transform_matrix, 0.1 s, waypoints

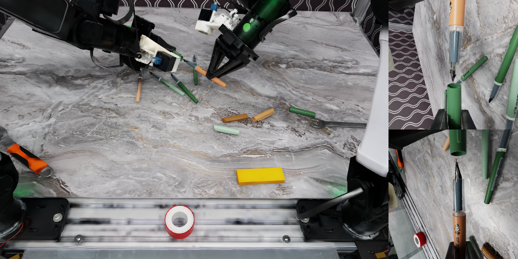R 282 -58 98, -30 62 -72, 55 -51 -66, 10. L 358 42 96, 42 -74 -53, -44 34 -83, 15. Camera -195 -3 489, 64 -3 -77, -1 -100 3
right matrix: 0.782 0.549 -0.295 0.282 0.593 -0.510 0.623 -0.058 0.191 -0.662 -0.725 0.098; gripper: 0.010
left matrix: -0.793 -0.442 0.419 0.358 -0.581 0.344 -0.737 0.042 0.182 -0.828 -0.530 0.096; gripper: 0.015

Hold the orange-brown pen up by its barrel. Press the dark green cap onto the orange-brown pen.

right matrix: 0.778 0.558 -0.287 0.282 0.596 -0.513 0.618 -0.058 0.197 -0.652 -0.732 0.098; gripper: 0.000
left matrix: -0.809 -0.437 0.394 0.346 -0.557 0.352 -0.752 0.026 0.190 -0.828 -0.528 0.096; gripper: 0.000
